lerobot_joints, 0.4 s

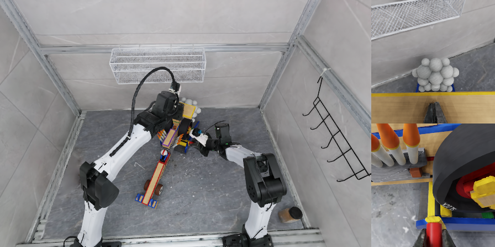R joints 11 110 63 4 -45 -38, 437 -105 90, 39 78 -49, 91 -40 7, 15. L joints -37 124 128 -32 -13 -7, 521 -32 291, 82 -32 -47, -37 -93 0, 0. Camera -67 -30 912, 61 -4 -79, -5 -100 2
{"right_j1.pos": 10.5, "right_j2.pos": 110.3, "right_j3.pos": 63.3, "right_j4.pos": 4.5, "right_j5.pos": -44.8, "right_j6.pos": -38.1, "right_grip.pos": 17, "left_j1.pos": -36.9, "left_j2.pos": 124.3, "left_j3.pos": 127.6, "left_j4.pos": -32.5, "left_j5.pos": -13.3, "left_j6.pos": -6.9, "left_grip.pos": 0}

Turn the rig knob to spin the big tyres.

{"right_j1.pos": 6.1, "right_j2.pos": 117.9, "right_j3.pos": 74.4, "right_j4.pos": -2.6, "right_j5.pos": -44.1, "right_j6.pos": -40.8, "right_grip.pos": 0, "left_j1.pos": -36.9, "left_j2.pos": 124.6, "left_j3.pos": 127.5, "left_j4.pos": -33.9, "left_j5.pos": -13.3, "left_j6.pos": -6.9, "left_grip.pos": 0}
